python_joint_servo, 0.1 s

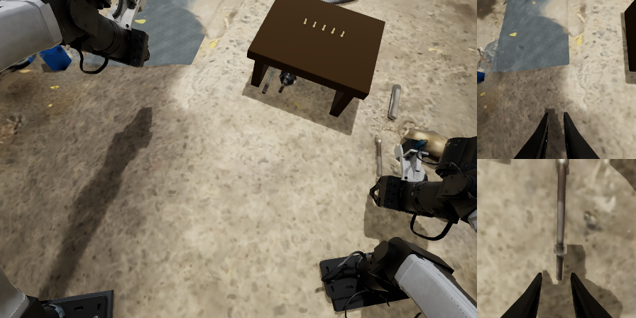R joints -34 54 22 -41 -5 -14, 154 -396 221, 29 -9 -95, -33 -94 -2, 44. L joints -19 122 103 -36 3 4, 518 125 319, 52 -23 -82, -41 -91 0, 23. Camera 58 -2 745, 38 -12 -92, -14 -99 7
right.servo_j([-0.599, 0.940, 0.382, -0.717, -0.092, -0.249])
right.gripper.move(0.044)
left.servo_j([-0.325, 2.128, 1.794, -0.633, 0.057, 0.073])
left.gripper.move(0.023)

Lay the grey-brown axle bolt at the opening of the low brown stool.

right.servo_j([-0.589, 0.986, 0.353, -0.601, -0.076, -0.233])
right.gripper.move(0.040)
left.gripper.move(0.024)
